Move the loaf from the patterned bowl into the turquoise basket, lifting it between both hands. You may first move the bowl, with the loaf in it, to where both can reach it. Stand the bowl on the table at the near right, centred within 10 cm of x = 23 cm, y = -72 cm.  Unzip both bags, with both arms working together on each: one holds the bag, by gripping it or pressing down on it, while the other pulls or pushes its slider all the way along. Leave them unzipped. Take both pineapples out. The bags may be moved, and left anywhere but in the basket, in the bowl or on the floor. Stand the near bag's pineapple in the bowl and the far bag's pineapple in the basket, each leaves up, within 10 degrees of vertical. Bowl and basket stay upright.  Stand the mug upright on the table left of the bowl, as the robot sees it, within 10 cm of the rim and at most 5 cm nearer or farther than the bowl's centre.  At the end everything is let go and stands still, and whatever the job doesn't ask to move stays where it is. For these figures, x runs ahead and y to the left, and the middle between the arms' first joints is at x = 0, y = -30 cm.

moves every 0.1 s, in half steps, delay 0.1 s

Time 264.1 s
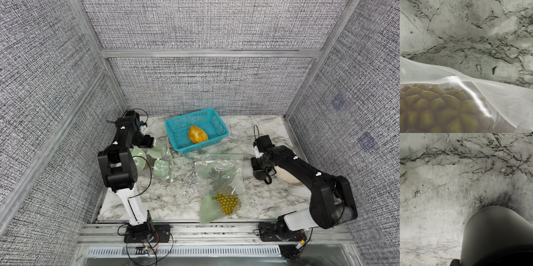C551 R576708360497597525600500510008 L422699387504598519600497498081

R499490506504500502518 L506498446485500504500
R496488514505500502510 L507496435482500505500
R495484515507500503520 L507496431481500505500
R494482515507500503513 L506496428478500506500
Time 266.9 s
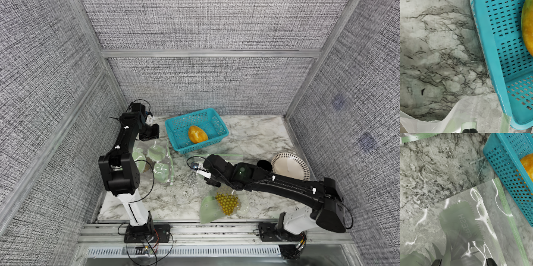C551 R501682344459575552524454585034 L442684395526589537595469507000

R357516496528472515500 L508470497507498499500
R359516501524478519500 L508470497507498499500
R364522512519488521509 L508470497507498499500
R369528514515494524509 L509470495506498501500
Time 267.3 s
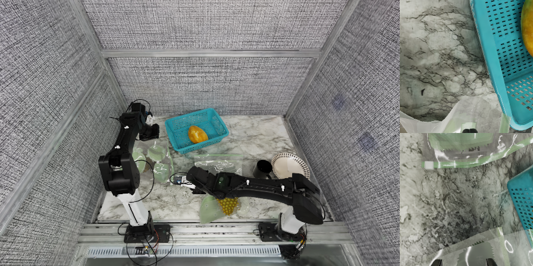C551 R484694341455573551510447585037 L442683395526589538595469507000

R401504515514498524506 L508474497
R435480513512500523500 L508482497
R457454514511502525500 L505492498
R460448515509502524500 L504494500
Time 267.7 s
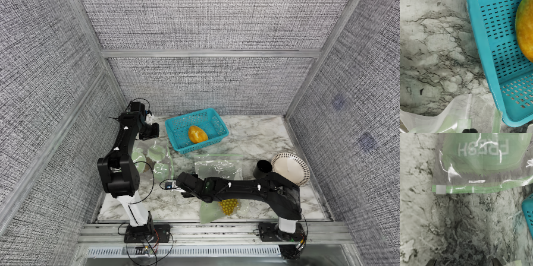C551 R476701341453572552509446583042 L443681394526588540595469507000

R465454511508502521500 L504494500
R467456510506500520500 L504494500
R470460509507500518500 L504494500
R470462509507500518500 L504494500
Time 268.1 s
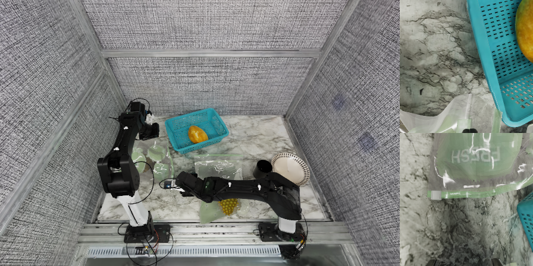C551 R475700342452571553510445583042 L443681394526588540595468507000

R470462509507500518500 L504494500
R470462509507500518500 L504494500
R470462509505500518500 L503494499
R470462509505500518500 L500494500
R473466508506500516500 L498494499
R478470506504500515500 L498494499
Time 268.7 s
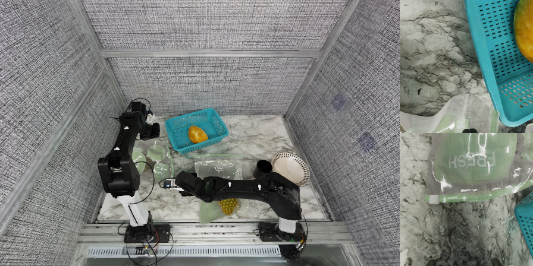C551 R474698342451569553512445583042 L444681394527588540595468506000

R480474506505500513500 L498494499
R481474505505500513500 L497494501
R481474505505500513500 L498494499
R481476505503500512500 L498494499
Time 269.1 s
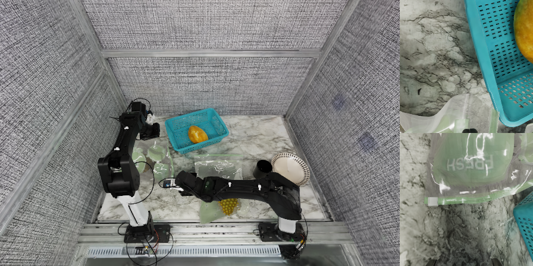C551 R474698342451569553512445582042 L444681394527588540595468507000

R482476505503500512500 L497494501
R482476505503500512500 L496494500
R481476505503500512500 L496494500
R482476505503500512500 L496494500
R482476505503500512500 L498494499
R482476505503500512500 L496494500
R482476505503500512500 L498494499
R482476505503500512500 L498494499
R483478503504500511500 L498494499
R488482503503500508500 L497494501
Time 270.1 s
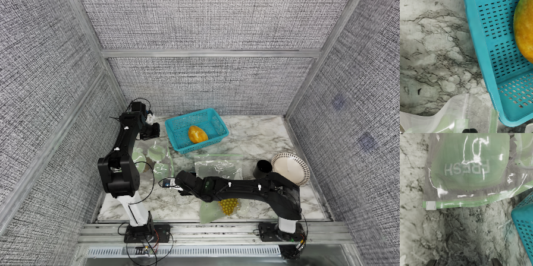C551 R473697343449567554514444582042 L444681394527588540595468506000

R491486500 L498496499
R494490499 L497496501
R496490500 L498496499
R496490500 L498496499
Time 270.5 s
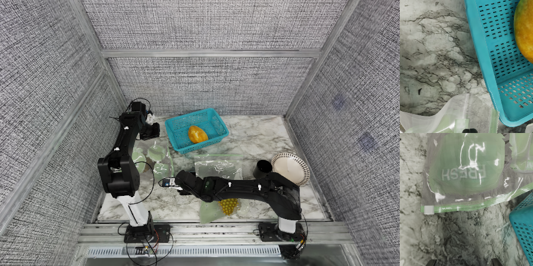C551 R472696343448566554514444582042 L444680394526588540595469507000

R496492500 L498496499
R496492500 L498496499
R496492500
R496492500
R496492500
R496492500
R498494499
R498496499
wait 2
R496522489500496504496 L495516515501496498500
R493548482502490510500 L492532529501494498500
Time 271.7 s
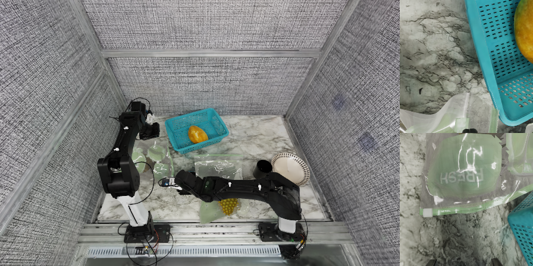C551 R471695343447565555515444581041 L443680394526588540595469507000

R491572476501486512492 L488548543503492499500
R492588473500482509494 L484564552501490498500
R481578479500482511494 L484580552499490497500
R478568481500484511500 L486588546496490498500
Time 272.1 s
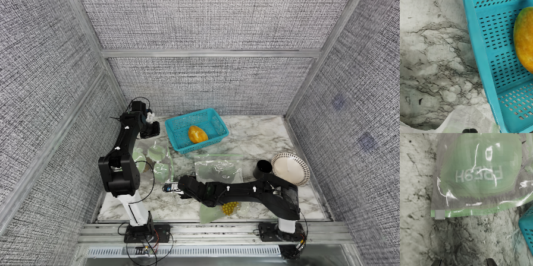C551 R471705340441561553514443581033 L443683400525586544594468508000

R474556489499488508500 L492586538496492498500
R476548494499490506500 L496582533496494498500
R478546499499492502500 L500580529496494498500
R481542503498492499500 L503578523495496498500
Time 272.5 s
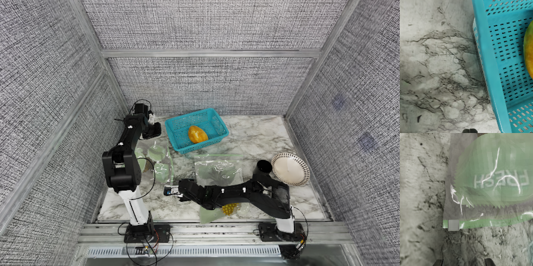C551 R467711340437558552514443581032 L442690404524586545594468511000

R486532502496494498500 L502570516494496499500
R485526504 L505566513494498499500
R485524504 L509564510
R486530507 L509566509494500499500
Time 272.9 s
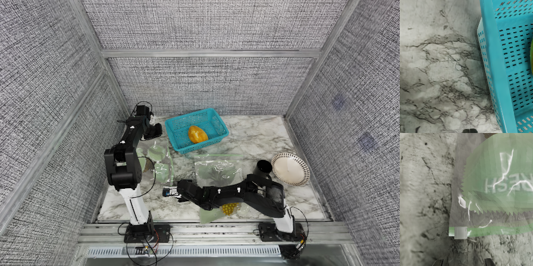C551 R464713341436558551513443581032 L443693406524585546594468512000

R493532506 L507564505492500499500
R498526504 L504560500492500499500
R503520503 L504556495492500499500
R502518505 L506552487492500499500
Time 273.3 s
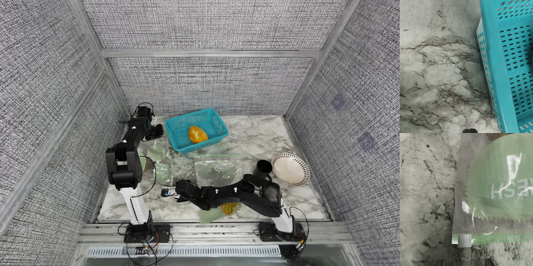C551 R463715341436558550512443581032 L443696407524585546594468511000

R503518503 L505548483494500499500
R503518503 L504540486
R503518503 L503528493
R503518503 L502518496
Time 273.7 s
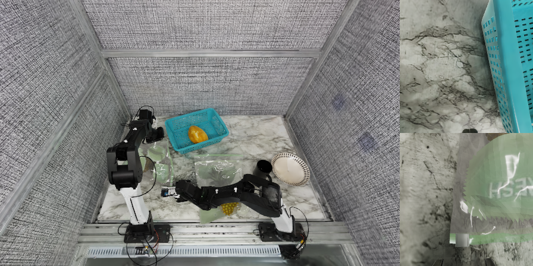C551 R463715341436558550512443581032 L444700405524586544594468512000

R503518503 L502518495
R503518503 L503516493
R503514503 L501516492
R502506501 L502516490494498499500
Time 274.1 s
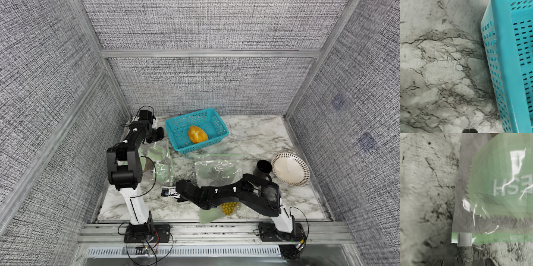C551 R463717341436559549511444582032 L444700406524586546594467511000

L502516490494498499500
L502516490494500499500
L502516490494500499500
L502516490494500499500
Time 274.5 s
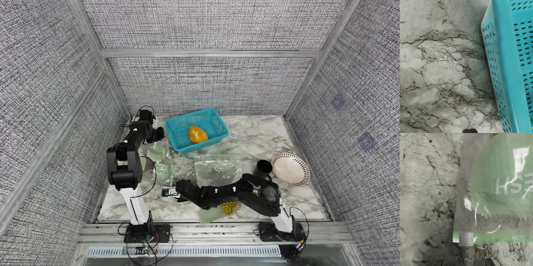C551 R463717341436559549511444582032 L444700406524586546594467512000

L502516490494500499500
L502516490494500499500
L502516490494500499500
R495508507 L502516490494500499500
R488514512 L502516490494500499500
R488514512 L502514490494500499500
R486514511500500500495 L500512491494500499500
R488510508502498501495 L500512491
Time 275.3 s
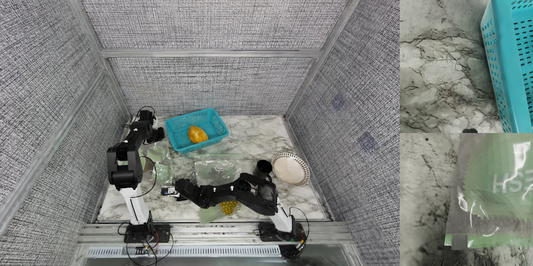C551 R462719343436559549511444582030 L444701406524586546594467512000

R486508507 L499510493
R488510508 L499510493
R488510508 L499510493
R489506506 L499510493
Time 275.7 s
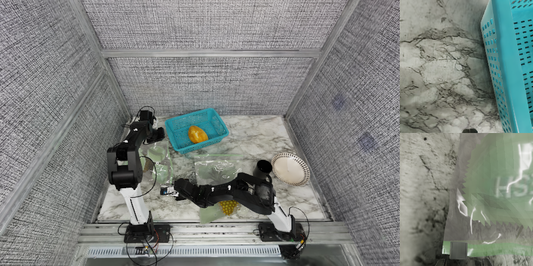C551 R460720344436559549510444582028 L444701406524586546594467512000

R490506507 L499510493
R491506505 L499510493
R494506504 L499510493
R497506503 L498508495
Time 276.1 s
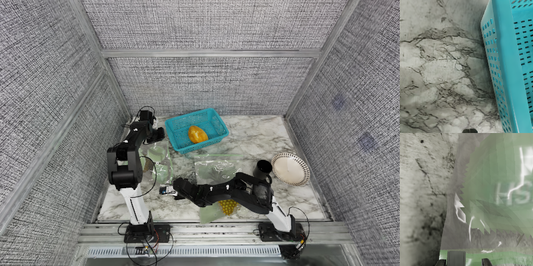C551 R459721345435559549511443582028 L444701406524586546594467512000

R498504499 L498508495
R498504499 L498508495
R498504499 L498508495
R497504501498500499495 L500508496
R497504501498500499495 L500508496
R499504502500500500495 L500508496
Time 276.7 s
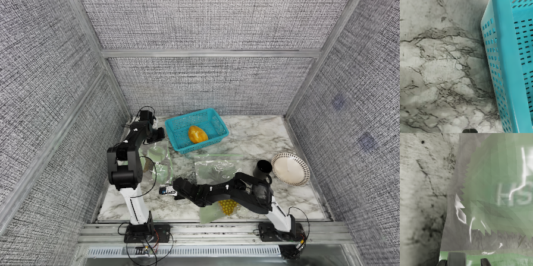C551 R459721345435558548510444582024 L444701406524586545594467512000

R502504501500502500495 L500508496
R502504501500502500495 L499508497
R502504501 L499508497
R502506501 L499508497
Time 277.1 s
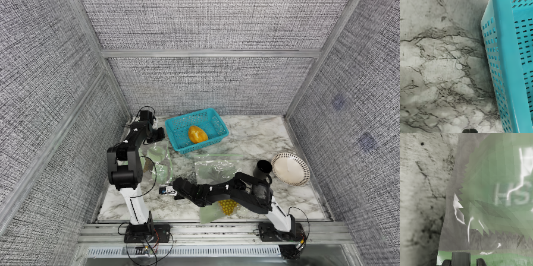C551 R459721345435558548510444582019 L444701405524586545594467512000

R500506500 L499508497
R500504500 L499508497
R500506500498500499495 L499508497
R500504500498500499495 L499508497
R503506499499500497495 L499506497
R502506501 L499506497
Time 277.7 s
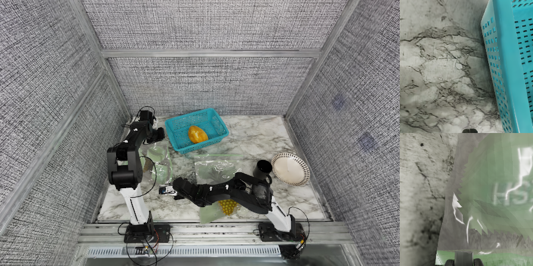C551 R458720345435558548511444582015 L444701405524586545594467512000

R502506501 L499506497
R502506501 L499506497
R502506501499502497495 L499506497
R502506501499500497508 L499506497
R503506499 L499506497
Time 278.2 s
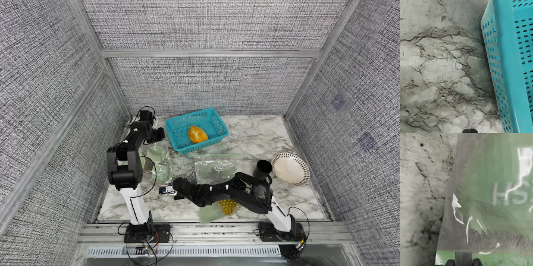C551 R458720345435558548510444582014 L444701405524586545594467512000

R503506499 L501506498
R503506499 L501506498
R503506499 L501506498
R502506501 L501506498
R502506501 L501506498
R502506501 L501506498
R503506499 L499504497
R503506499 L500504496
R503506499 L500504496
R503506499 L502504496
R503506499 L500504496
R503506499 L500504496
R503506499 L499504497
R502506501 L500504496
R503506499 L500504496
R503506499 L499504497
R503504499 L500504496
R502504501 L500504496
R502504501 L500504496
R503504499 L500504496
R501498507496502498500 L500504496497500501508
R497488516495506498500 L501504492
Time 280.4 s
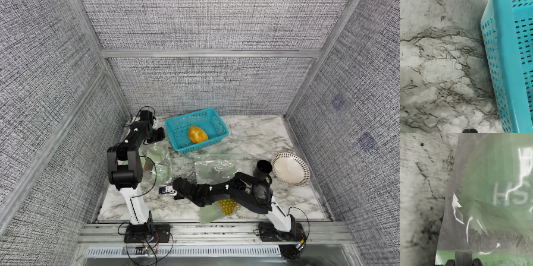C551 R458721345435559548510444582014 L444701406524586545594467512000

R496482524493506497500 L500504491
R497476531493508501500 L499504488
R502470540492508503500 L499504487
R504466550493508506500 L500504485
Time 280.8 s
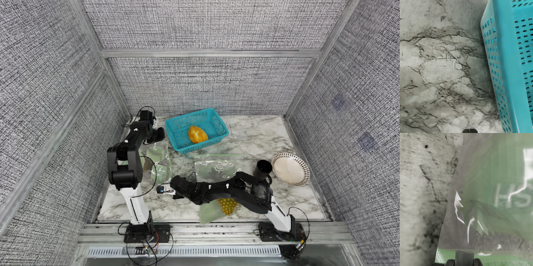C551 R457720345437564544506448585014 L444701406524586545594467512000

R506460560493506506500 L499506482
R509456568498506505500 L500506480
R511450575503502503500 L501506478
R510446581510502502500 L500506476
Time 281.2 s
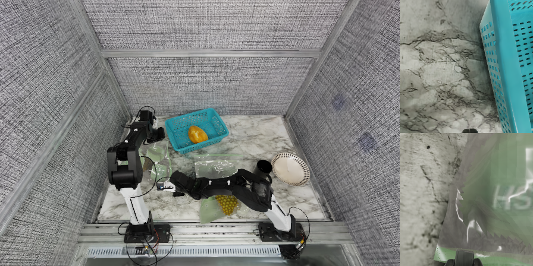C551 R457720346437569536501454589014 L444701406524585547594467511000

R508442585519498502500 L501506474494500499500
R506438586528496501500 L501508474493500501500
R503438578535492500500 L501506472493500501500
R497432582541492501500 L501506472491500500500
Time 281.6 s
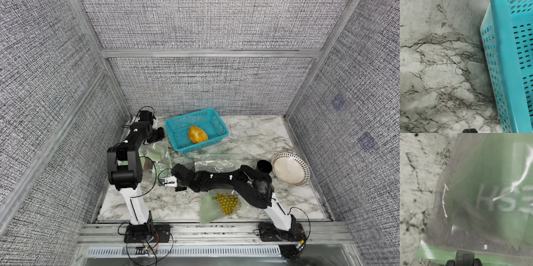C551 R459719351438571533491452587014 L444701407524585548594467511000

R492424586544492504500 L504506471492500499500
R492426577544492504500 L504506471492500499500
R487428564540490503500 L504506471492500499500
R485426559540490504500 L506506472492500499500
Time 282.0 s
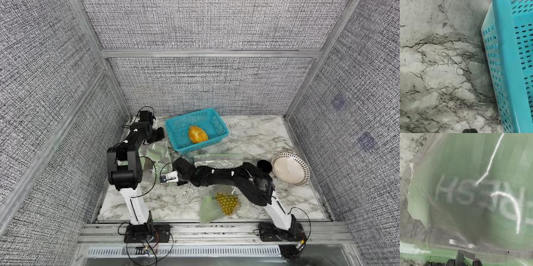C551 R459715358438569537484442580014 L443701407523585548594468512000

R482422560535488509500 L506506472492500499500
R479422556534486513500 L508506473492502499500
R477418553532484516500 L509506474492502499500
R474414554532482523500 L512506473492502499500
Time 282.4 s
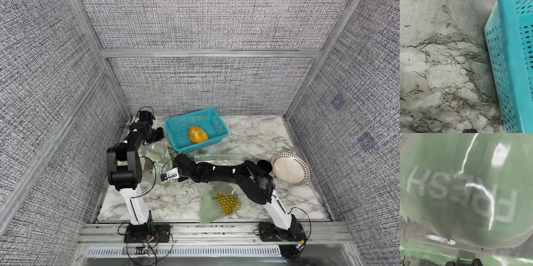C551 R460712363437568538477437574015 L442701407522585548594468513000

R470410552530480526500 L514506473492502499500
R467404551529480533500 L514506473492504499500
R462400551525480533500 L514504473493504497500
R459394548520480535500 L514504473493504497500
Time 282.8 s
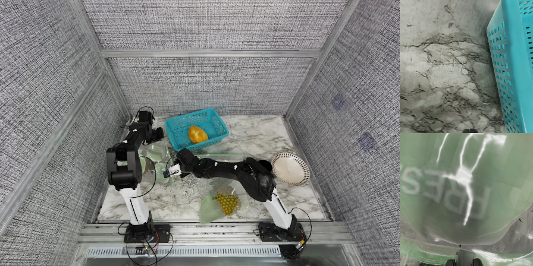C551 R460710367433565535474435571015 L442701407522585548594468513000

R456390546509482535500 L516504474493504497500
R457392542497482531500 L516504474493504497500
R460400535483484529500 L518502475493506497500
R466414527473486525500 L518502475493506497500
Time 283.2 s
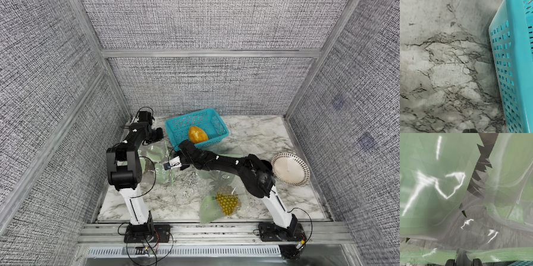C551 R456701375425560528476435572015 L442701406522585547594468514000

R477438507476488520500 L519500478493506497500
R484458502471490516500 L518498479495506498500
R489472500468492512500 L517496486499506497500
R491472505466494513500 L517492492
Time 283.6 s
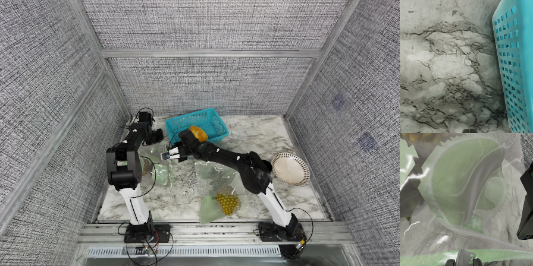C551 R453695378420557517477444579015 L442703404522587544594469516000

R495476507466496513500 L517490497503506497500
R497476507464498512500 L515486500505506498500
R496474509464498512500 L515482505507506499500
R498476505471500511500 L516480507509506500500
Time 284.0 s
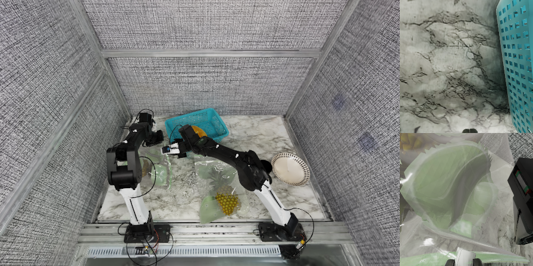C551 R452695380417556506478457587015 L442704402522588541594469516000

R499478502483500508500 L516480509510506498500
R501478498490500507500 L515480511510506498500
R500476500495500507500 L514478513512504499500
R499476502498500505500 L513476515512504499500
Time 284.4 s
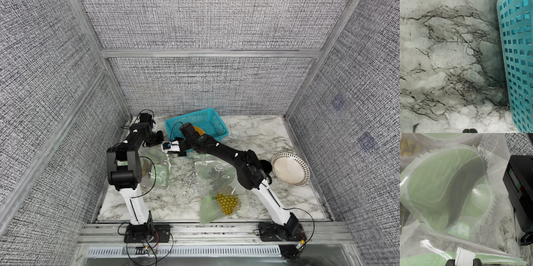C551 R453695380417555503478463590014 L443705401523589540594469516000

R499476502499500506500 L512476516513504499500
R498476504499500506500 L510474517513504499500
R498476504499500506500 L510474517513504499500
R498476504501500507500 L512474518513504499500
R498476504501500507500 L512476518513504499500
R498476504501500507500 L510474517513504499500
R498476504501500507500 L512474518513504499500
R498476504501500507500 L512474518513504499500
R498476504501500507500 L512474518513504499500
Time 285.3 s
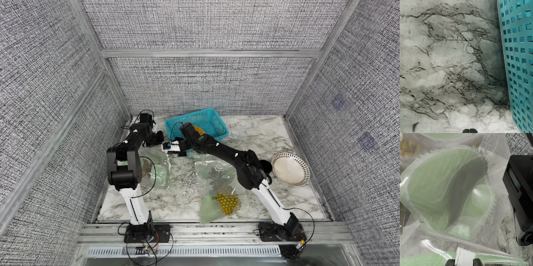C551 R453695380417555502478465591014 L443705401523589539594469517000

R498478504502500505500 L512474518513504499500
R498478504502500505500 L511474520513504499500
R498478504504500506500 L510476517513504499500
R497478503505500504500 L508476517513504499500
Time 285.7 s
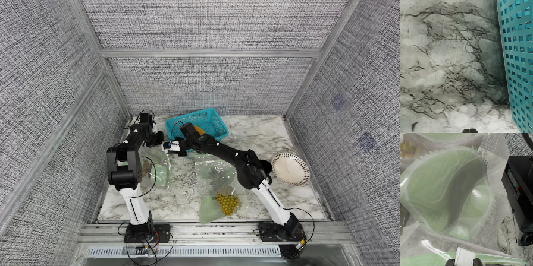C551 R453695380416555501479465591014 L443705401523589539594469516000

R497480503505500504500 L508476517513504499500
R497478503505500504500 L506476516513504499500
R491480509490500509500 L506478516513504499500
R486480516474502510500 L504480515513504499500
R483480523469504515500 L505482513512504499500
R488486523470506518500 L505484509511504500500
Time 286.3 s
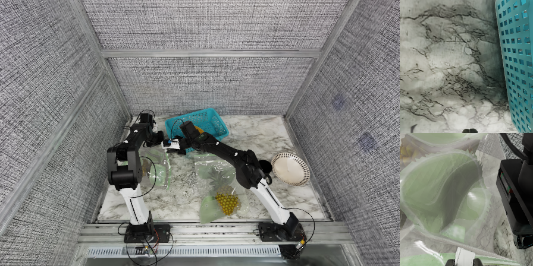C551 R451694382414552497481473594014 L443705402523588541594468516000

R493490521477508518500 L505486504509504500500
R491488525482508521500 L503488503509504500500
R490486533486508522500 L502486505509504500500
R490488537490508522500 L503486503509504500500
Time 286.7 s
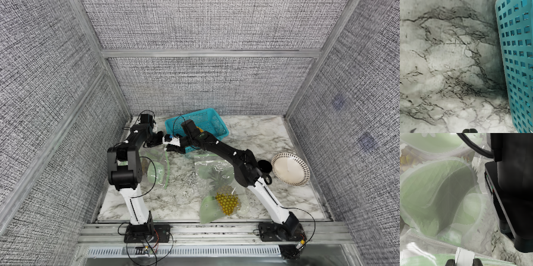C551 R451694384411546493485486598014 L443706402523588542594468515000

R491488540496508520500 L502484501507504499500
R491484540501508518500 L502484501507504499500
R492478538503506517500 L504480502507502499500
R491474535507506514500 L503480503507502499500
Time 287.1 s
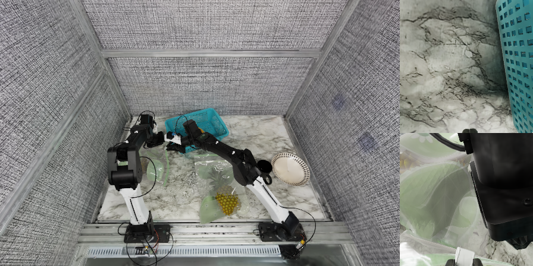C551 R451697387409540492488492599014 L443707402523588541594468515000

R491472535508504512500 L501478503507502499500
R492470534509504510500 L503478503509502500500
R493472525509502509500 L503478503507502499500
R496472518510502507500 L502480501506502501500
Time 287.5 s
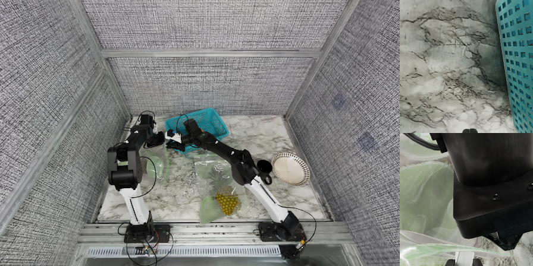C551 R450697391408538493489493599014 L443706402523588542594468515000

R496472514510502507500 L502480501506502501500
R496472514510502507500 L502480501506502501500
R496472514510502507500 L502480501506502501500
R496472514510502507500 L502480501506502501500
